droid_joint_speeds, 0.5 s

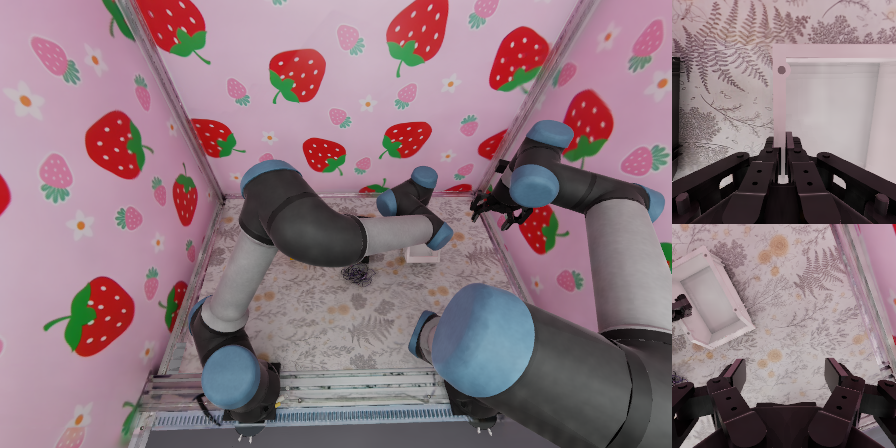R joints -211 -109 116 -96 -90 -6, 368 -374 291, 0 0 -100, -42 -91 0, 70. L joints -237 -55 85 -120 -90 -57, 485 -195 77, 0 0 -100, 0 -100 0, 3. Camera -119 74 895, 63 -1 -78, -2 -100 0

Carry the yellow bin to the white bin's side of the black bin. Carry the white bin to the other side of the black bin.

[0.00, 0.00, 0.00, 0.00, 0.00, 0.00, 0.18, 0.00, 0.00, -0.01, 0.02, -0.01, 0.00, 0.70]
